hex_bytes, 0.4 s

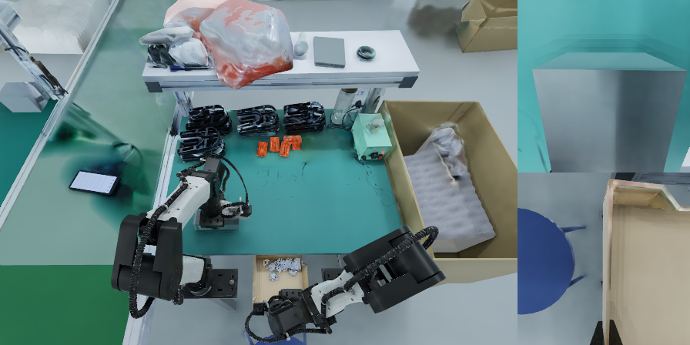R 55 902 57, -32 94 7, -1 -8 100, 2. L -147 797 300, 1 100 -3, 2 -3 -100, 44. Camera 844, -1 86 51, 100 2 0

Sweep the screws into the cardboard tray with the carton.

800800800800800800FFF7B77D67FE7E77F880191C
